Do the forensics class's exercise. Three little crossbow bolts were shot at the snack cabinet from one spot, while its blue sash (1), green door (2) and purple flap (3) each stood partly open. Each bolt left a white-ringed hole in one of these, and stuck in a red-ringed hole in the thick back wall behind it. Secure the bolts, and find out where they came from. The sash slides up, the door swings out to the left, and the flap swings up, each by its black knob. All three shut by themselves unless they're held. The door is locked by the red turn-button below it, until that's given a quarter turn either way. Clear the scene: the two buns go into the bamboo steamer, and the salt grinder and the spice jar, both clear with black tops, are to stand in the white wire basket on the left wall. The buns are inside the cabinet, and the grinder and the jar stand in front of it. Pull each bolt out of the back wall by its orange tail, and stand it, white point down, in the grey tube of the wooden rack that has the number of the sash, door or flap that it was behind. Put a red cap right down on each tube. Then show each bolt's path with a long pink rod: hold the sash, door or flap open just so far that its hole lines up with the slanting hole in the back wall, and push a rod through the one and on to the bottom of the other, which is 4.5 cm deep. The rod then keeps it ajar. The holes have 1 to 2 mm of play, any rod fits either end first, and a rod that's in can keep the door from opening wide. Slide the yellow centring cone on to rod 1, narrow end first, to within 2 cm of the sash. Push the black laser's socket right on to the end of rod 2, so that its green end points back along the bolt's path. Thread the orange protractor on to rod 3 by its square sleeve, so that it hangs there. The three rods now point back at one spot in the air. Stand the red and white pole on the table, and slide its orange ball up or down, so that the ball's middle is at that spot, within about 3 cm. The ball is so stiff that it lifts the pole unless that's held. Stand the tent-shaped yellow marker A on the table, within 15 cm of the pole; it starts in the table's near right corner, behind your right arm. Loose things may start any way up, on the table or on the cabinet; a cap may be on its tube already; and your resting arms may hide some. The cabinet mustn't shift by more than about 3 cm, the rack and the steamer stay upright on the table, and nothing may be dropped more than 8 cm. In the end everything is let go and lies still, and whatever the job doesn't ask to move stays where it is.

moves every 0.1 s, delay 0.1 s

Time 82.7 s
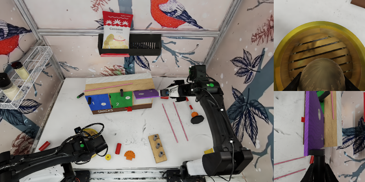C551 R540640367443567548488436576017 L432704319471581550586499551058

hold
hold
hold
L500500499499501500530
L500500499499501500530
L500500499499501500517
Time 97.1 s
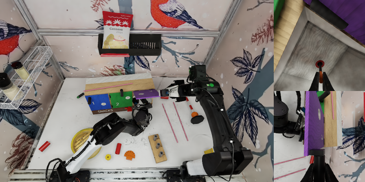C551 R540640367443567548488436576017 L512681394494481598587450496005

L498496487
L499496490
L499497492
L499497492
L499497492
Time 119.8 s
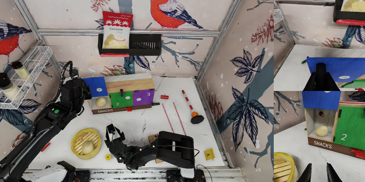C551 R466683338455517588589497546025 L434632371486535593599500515017

R501494500501502502500 L501497501
R501495500 L501498501
R501497500 L501498501
L501498501
L501498501
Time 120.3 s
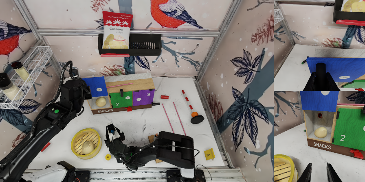C551 R466682338456515589590499544025 L434632371486535593599500515017

L501497501
L501498501
L501498501
L501498501
L500498501
L501498501
R495495513502499506500
R491491527504498511500
R486489534505497514500
R486491542506496515500
R484489540508494516500
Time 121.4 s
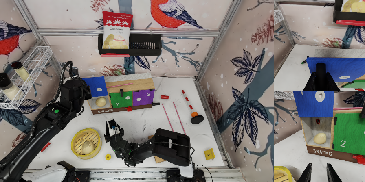C551 R464679347457507590590509543025 L434632371486535593599500515017

R484488535509493515500
R484486536511493515500
R485485537512493515500
R487487534512493513500
R486490534511494510500
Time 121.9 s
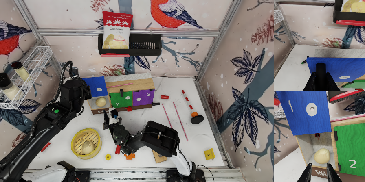C551 R459674364455488588585523547025 L434632371486535593599500515017

R483493533510494508500
R482495530509494506500
R483502526506495502500
R484508521504496499500
R484511518502496498500
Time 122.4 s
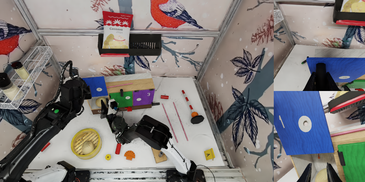C551 R454668375455473585581528551025 L434632371486534593599500515017

R486514514501497496500
R489518513499497494500
R490520513498497494500
R490520513498498494500
R490521513498498494500
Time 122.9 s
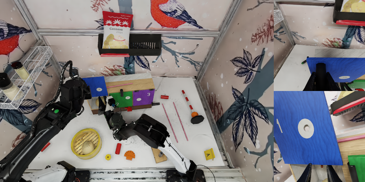C551 R451667378455470584580529553025 L434632371486534593599500515017

R489522515498498493500
R490522518497499492500
R491522518497499492500
R495522517497500492500 L501502500
R497520511498499493500 L501502500
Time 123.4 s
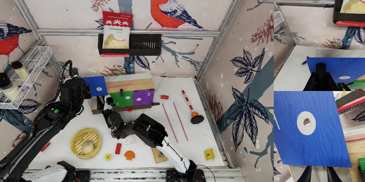C551 R448667381454470584580528554025 L433631371486534593599501515017

R497520506498498494500 L501502500
R496520505498498494500 L501502500
R496520505498498495500 L501502500
R497518504498498495500 L501502500
R498512503499499497500 L501502500
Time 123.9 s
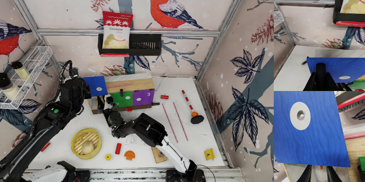C551 R448670383453473584580526554025 L433631371486534593599501515017

R499504501 L501502500
L501502500
L501502500
R500498500 L501502500
R500498500 L501502500
L501502500
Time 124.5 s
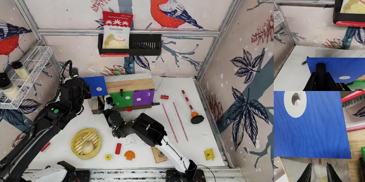C551 R448673383451475584580525554025 L433631371486534593599501515017

L501502500
L501502500
L501502500
L501502500
L501502500
R497500506501500500495 L501502500
R493502512501501501495 L501502500
R490503516501501500492 L501502500
R490506516501501499495 L501502500
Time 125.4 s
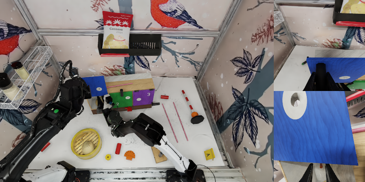C551 R446672385452472583580526554019 L433631371486534593599501515017

R493508513 L501502500
R495507507 L501502500
R497506503499499497500 L501502500
R498504501499499497500 L501502500
R498504501 L501502500
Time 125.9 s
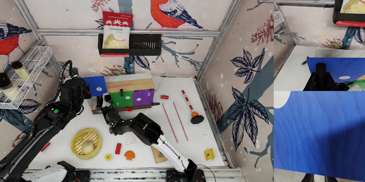C551 R444673389454471584580526554015 L433631371486534593599501515017

R498504501 L501502500
R499503501 L501502500
R499502501500500498485 L501502500
R500501501500500498485 L501502500
L501502500
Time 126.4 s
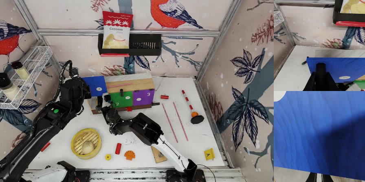C551 R444674389453472584580526554005 L433631371486534593599501515017

L501502500
L501502500
R500499500499499499496 L501502500
R500498500498499498496 L501502500
R500497498 L501502500
R499496496498499499496 L501502500
R501496495 L501502500
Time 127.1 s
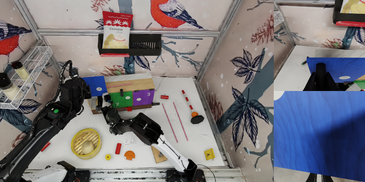C551 R444674389452472584580525554005 L433631371486534593599501515017

R503496492 L501502500
R505496491 L501502500
R506497491 L501502500
R505497493 L501502500
R504497495 L501502500
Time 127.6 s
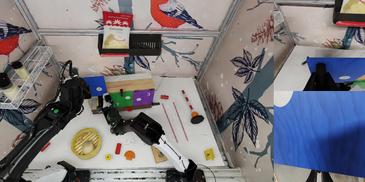C551 R445673388451473583580524555005 L433631371486534593599501515017

R503497496 L501502500
R503497496 L501502500
R503497496 L501502500
R502497497 L501502500
R501497498 L501502500
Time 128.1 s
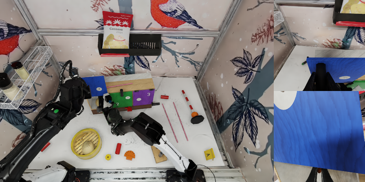C551 R445673387451474583580524555005 L433631371486534593599501515017

R501498499 L501502500
R500498499 L501502500
R500498500 L501502500
R500498500 L501502500
R500498500 L501502500
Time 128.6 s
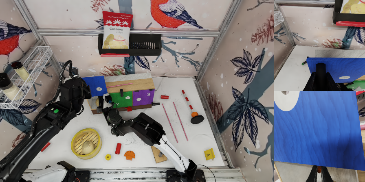C551 R446673386452474584580524554005 L433631371486534593599501515017

L501502500
R500498500 L501503500
L501502500
L501502500
L501502500
L501502500
R501498499 L501502500
R502498498 L501502500
R504498495 L501502500
R505498493 L501502500
R505498492 L501502500
R506499492 L501502500
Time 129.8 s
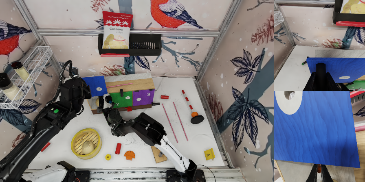C551 R446673385451475584581524554005 L433631371486534593599501515017

R506499491 L501502500
R506499491 L501502500
R504499494 L501503500
R503499496 L501503500
R502499498 L501502500
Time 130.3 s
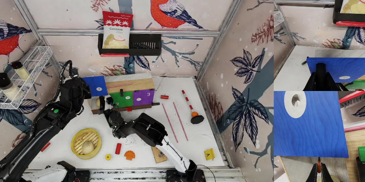C551 R448673383451475584581525554005 L433631371486534593599501515017

R502499498 L501502500
R501499498 L501502500
R501499498 L501502500
R501499499 L501502500
L501502500
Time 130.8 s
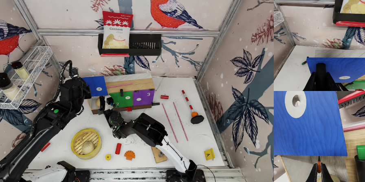C551 R448673382451475584580525554005 L433631371486534593599501515017

L501502500
L501502500
L501502500
L501502500
L501503500
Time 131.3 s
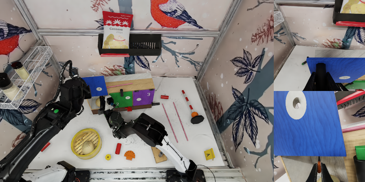C551 R449673382452475584580525554005 L433631371486534593599501515017

L501502500
R504499494 L501502500
R508499488 L501502500
R515499478497499498496 L501502500
R519495472495500496496 L501502500
R523491467492500495496 L501502500
R524487466490501496496 L501502500
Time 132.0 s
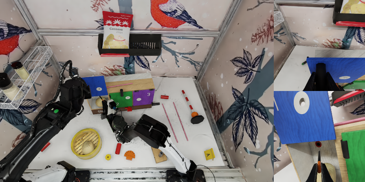C551 R454675375450480584581523554005 L433631371486534593599501515017

R523491468489501495496 L501503500
R523495469487501493496 L501502500
R523501470486500490496 L501502500
R524503469485500488496 L501502500
R525493466486497484496 L501502500
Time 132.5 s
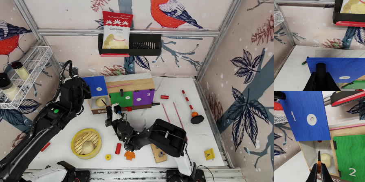C551 R463668360448492585582523552005 L433631371486534593599501515017

R527486463486494480496 L501502500
R528487464486493478496 L501502500
R528495467486492476496 L501502500
R520514475487493476496 L501502500
R521528474486492472496 L501502500
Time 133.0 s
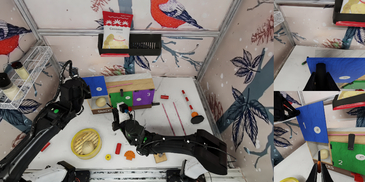C551 R475652346443507582581518555005 L433631371486534593599501515017

R524529472486490472496 L501503500
R522521475488491477496 L501502500
R527513475489491479496 L501502500
R530514474488491478496 L501502500
R526514477489492481496 L501502500
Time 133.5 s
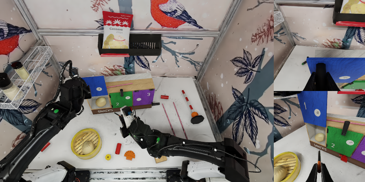C551 R485656336440534573578503562005 L433631371486534593599501515017

R530512476489492481496 L501502500
R533514474488491479496 L501502500
R530513477489492481496 L501502500
R534512476489492481496 L501502500
R538514476488492480496 L501502500
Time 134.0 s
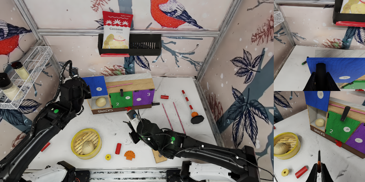C551 R495657329442550564573497568005 L433631371486534593599501515017

R536514478489493481496 L501502500
R539512477488493481496 L501502500
R543512477487493480496 L501502500
R540511479488493482496 L501502500
R543510476487492482496 L501502500
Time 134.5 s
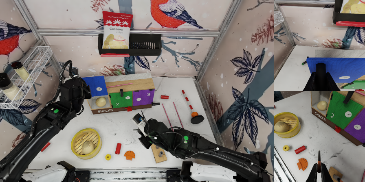C551 R507659322448567553565491575005 L433631371486534593599501515017

R545511474486491481496 L501502500
R541509476487492483496 L501502500
R542509473486491483496 L501502500
R545509470484489482496 L501502500
R538508474486490484496 L501502500
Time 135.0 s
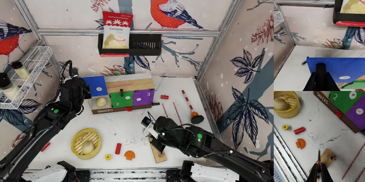C551 R520660316457580541557490581005 L433631371486534593599501515017

R538508474485487485496 L501502500
R537510473484484485496 L501502500
R530508477486487488496 L501502500
R523512480487484490496 L501502500
R517516483488483493496 L501502500
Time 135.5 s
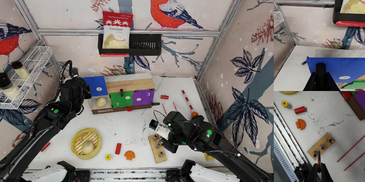C551 R533662310466591525545492589005 L433631371486534593599501515017

R515518487489484494496 L501502500
R510521486490487495496 L501502500
R505520485491490496496 L501502500
R503518487492494498496 L501503500
R502514489494497499496 L501502500
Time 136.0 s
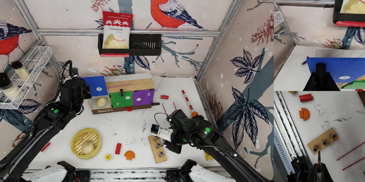C551 R536668310468593517534495594005 L433631371486534593599501515017

R501512492495498500496 L501502500
R501511493495499500496 L501502500
R501511493495499500496 L501502500
R501508493495500500496 L501502500
R501506493495500500496 L501502500
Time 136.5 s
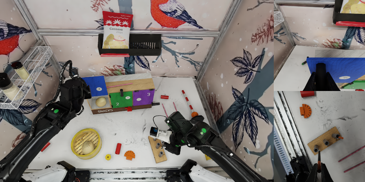C551 R536672309469594515532496595005 L433631371486534593599501515017

R501503493495500500496 L501502500
R502503492495500500496 L501502500
R502503492495500500496 L501502500
R502503492495500500496 L501502500
R503504492495500499496 L501502500
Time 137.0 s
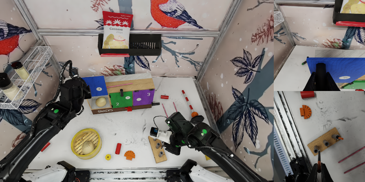C551 R536672309468593515532496595005 L433631371486534593599501515017

R503503493496500499496 L501502500
R503503495497500499496 L501502500
R502502497 L501502500
R502501498 L501502500
L501502500
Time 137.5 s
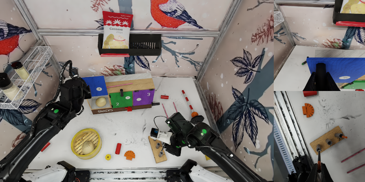C551 R537673307468594512532499595005 L433631371486534593599501515017

L501502500
L501502500
L501502500
R500501501 L501502500
R500503501 L501502500
R500505501 L501502500
R499505502500500501496 L501502500
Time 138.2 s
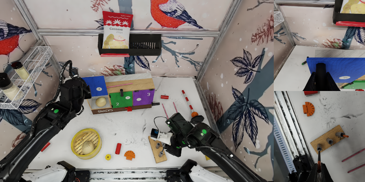C551 R537674307469594511531500595005 L433631371486534593599501515017

R498505503 L501502500
R497505504 L501502500
R496505504 L501502500
R496505504502500502496 L501502500
R496509504 L501502500
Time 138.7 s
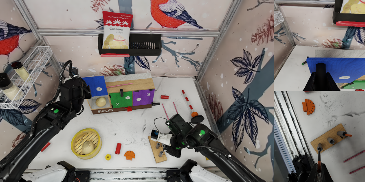C551 R538677306469595510532501595005 L433631371486534593599501515017

R497512504 L501502500
R497514504 L501502500
R496515504 L501502500
R497518504 L501502500
R497519504 L501502500
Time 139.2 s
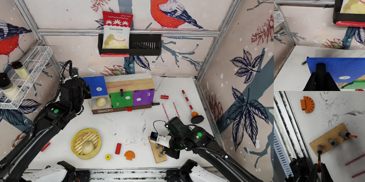C551 R537683307469595510531501595005 L433631371486534593599501515017

R497517504 L501502500
R497510503 L501502500
R497508503 L501502500
R498507503 L501502500
R497508503 L501502500
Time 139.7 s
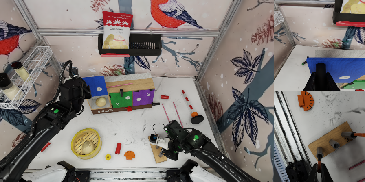C551 R537690306469594510531500595005 L433631371486534593599501515017

R498507503 L501502500
R498507503 L501502500
R498507503 L501502500
R498506503 L501503500
R497503503 L501502500
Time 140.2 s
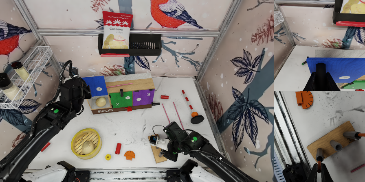C551 R538693306469594510532500595005 L433631371486534593599501515017

R498501503 L501502500
R498499503 L501503500
R498499503 L501502500
R498499503 L501503500
R498499503 L501502500
R498499502 L501503500
R498499502 L501502500
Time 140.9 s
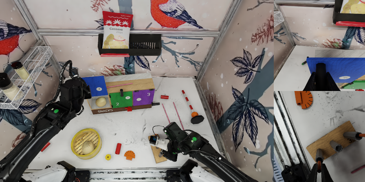C551 R537694307468594511532500595005 L433631371486534593599501515017

L501502500
L501502500
L501502500
L501502500
L501502500
R500500499499500500526 L501502500
R500500499499500500526 L501502500
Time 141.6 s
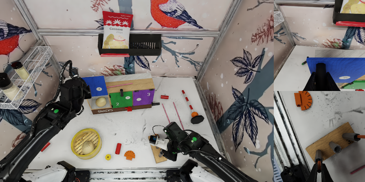C551 R537693307467594511532499595011 L433631371486534593599501515017

R500500500499500500519 L501502500
L501502500
L501502500
L501502500
L501502500
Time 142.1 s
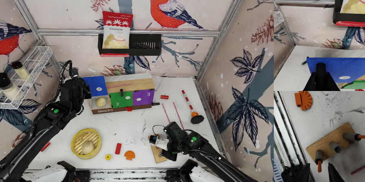C551 R537693307467594511532500595030 L433631371486534593599501515017

L501502500
R502492499 L501502500
R504484498 L501502500
R504468499503502500505 L501502500
R503455499506504501505 L501502500
R496452506511509501514 L501502500
R490455513515514501512 L501502500
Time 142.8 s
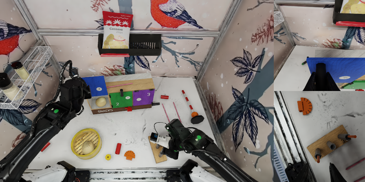C551 R536684308465592515532497595037 L433631371486534593599501515017

R484468522515518501517 L501502500
R480477532515521502511 L501502500
R478482537515521503506 L501502500
R472482540517520506510 L501502500
R467479541519518509510 L501502500
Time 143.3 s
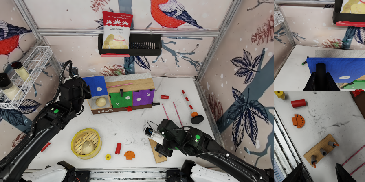C551 R529675313468590531543485589059 L433631371486534593599501515017

R463477542520517511505 L501502500
R471478535516514510500 L501502500
R468477534516514512507 L501502500
R464478534517514513507 L501503500
R458476535518514514500 L501503500
